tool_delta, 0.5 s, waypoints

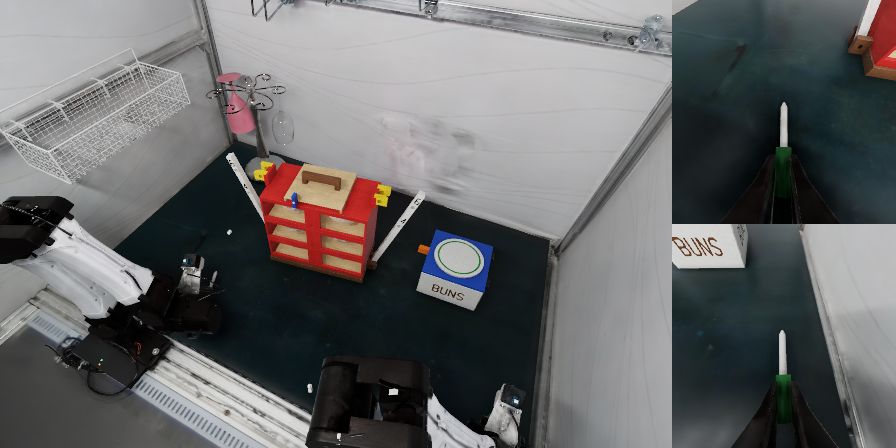R 298 768 194, 38 66 65, 89 -6 -46, 16. L -330 802 504, 10 65 75, 99 -3 -10, 16. Camera 817, 0 73 68, 100 0 0

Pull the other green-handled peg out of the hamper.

R484483516505504503499 L501498500501501501497
